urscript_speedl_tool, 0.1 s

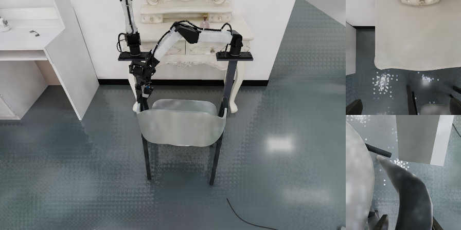R -207 749 915, -26 83 -50, -92 -37 -15, 41. L -279 277 1428, 2 87 49, 100 0 -4, 94. Camera 597, -2 69 72, 100 3 0

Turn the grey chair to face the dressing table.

speedl(in_tool([-0.007, -0.003, -0.005, 0.00, 0.00, 0.00]), a=5) # right
rq_move(255) # right
speedl(in_tool([0.000, 0.000, 0.000, 0.00, 0.00, 0.00]), a=5) # left
rq_move(0) # left
